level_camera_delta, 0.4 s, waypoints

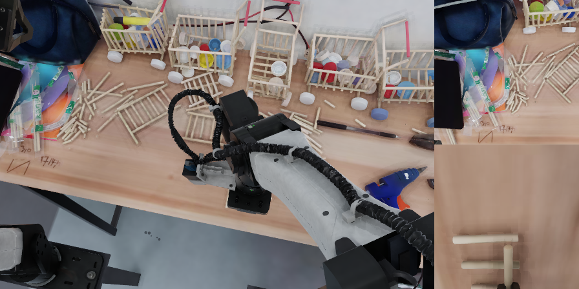R 57 661 166, 0 100 0, 20 0 98, 3. L -294 389 321, 8 90 43, 98 1 -20, 94. Camera 683, 0 93 37, 100 0 0

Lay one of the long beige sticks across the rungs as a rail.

R501498499500501500513 L500500500
